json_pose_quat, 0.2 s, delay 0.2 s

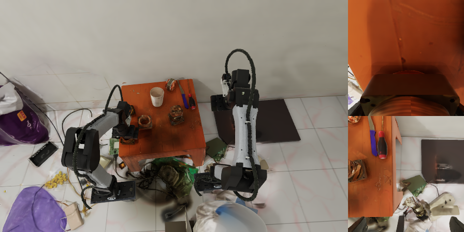R 281 -296 262, 48 0 -88, -1 -100 0, 93. L 269 181 27, -1 0 -100, -13 -99 0, 92. Camera -132 -47 945, 48 -3 -88, -10 -99 -2
{"right": {"position": [0.281, -0.296, 0.262], "rotation": [0.001, 0.969, -0.007, 0.245], "gripper": 0.093}, "left": {"position": [0.269, 0.181, 0.027], "rotation": [0.001, 0.998, -0.063, -0.007], "gripper": 0.092}}

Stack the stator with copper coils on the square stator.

{"right": {"rotation": [0.001, 0.969, -0.007, 0.246]}, "left": {"position": [0.264, 0.181, 0.030], "rotation": [0.000, 0.998, -0.063, -0.015], "gripper": 0.033}}
